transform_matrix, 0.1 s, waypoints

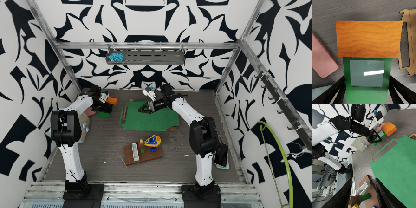R 386 15 226, -7 92 -40, 65 -26 -72, 49. L 493 291 71, 34 -7 -94, -18 -98 1, 86. Camera -114 -63 914, 62 0 -78, 1 -100 1
right matrix: 0.760 0.646 -0.066 0.386 0.304 -0.263 0.916 0.015 0.574 -0.716 -0.396 0.226; gripper: 0.049
left matrix: 0.925 -0.177 0.335 0.493 -0.164 -0.984 -0.067 0.291 0.342 0.007 -0.940 0.071; gripper: 0.086

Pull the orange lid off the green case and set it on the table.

right matrix: 0.766 0.640 -0.065 0.386 0.303 -0.270 0.914 0.015 0.567 -0.719 -0.401 0.226
left matrix: 0.848 -0.237 0.473 0.475 -0.216 -0.971 -0.100 0.263 0.484 -0.017 -0.875 0.130; gripper: 0.045
